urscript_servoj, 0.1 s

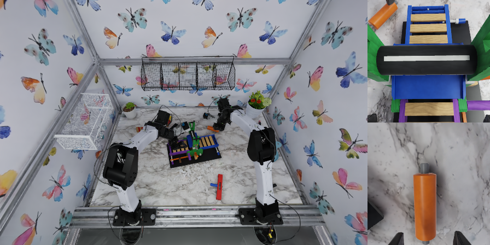R joints 15 132 114 -51 -3 -54, 510 -151 71, 33 17 -93, 89 -37 25, 46. L joints -19 104 76 -34 40 49, 364 67 135, 13 -72 -68, -98 -19 1, 94. Camera -117 68 881, 63 0 -78, -1 -100 0
servoj([0.2682, 2.3026, 1.9927, -0.8922, -0.0578, -0.9403]) # right
rq_move(131) # right
servoj([-0.3389, 1.8104, 1.3346, -0.5960, 0.6987, 0.8506]) # left
rq_move(3) # left

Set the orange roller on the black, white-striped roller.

servoj([0.2755, 2.3340, 2.0051, -0.8972, -0.0348, -0.9408]) # right
servoj([-0.3389, 1.8104, 1.3346, -0.5960, 0.6977, 0.8500]) # left
rq_move(0) # left
